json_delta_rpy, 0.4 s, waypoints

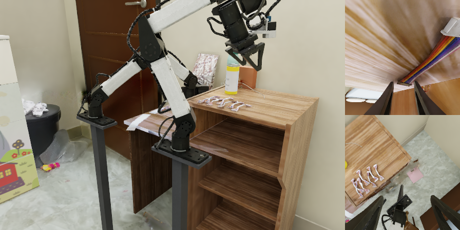R 135 -416 394, 37 -31 -88, -64 -77 0, 94. L 339 -50 14, -22 -23 -95, 72 -69 0, 40. Camera -644 -741 523, 73 59 -35, 63 -77 0

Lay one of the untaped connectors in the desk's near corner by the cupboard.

{"right": {"position": {"x": 0.0, "y": 0.3, "z": -0.1}}, "left": {"position": {"x": 0.8, "y": -0.8, "z": -0.1}, "rotation": {"roll": -0.4, "pitch": -0.1, "yaw": 0.0}, "grip": 0.34}}
